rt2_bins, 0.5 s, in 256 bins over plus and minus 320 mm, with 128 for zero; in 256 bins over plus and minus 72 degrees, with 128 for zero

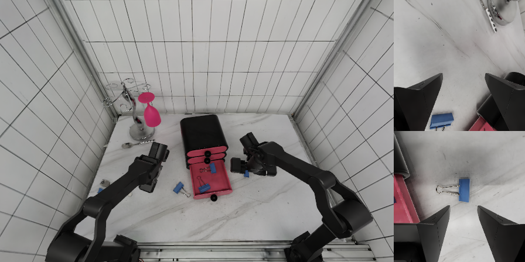R 322 -181 70, 20 -2 -98, -11 -99 0, 43. L 333 242 86, 51 13 -85, 82 -37 43, 67. Camera -41 58 802, 64 0 -77, 0 -100 0

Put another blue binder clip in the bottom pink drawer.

0 128 128 123 128 128 128 128 128 128 128 128 128 128 55
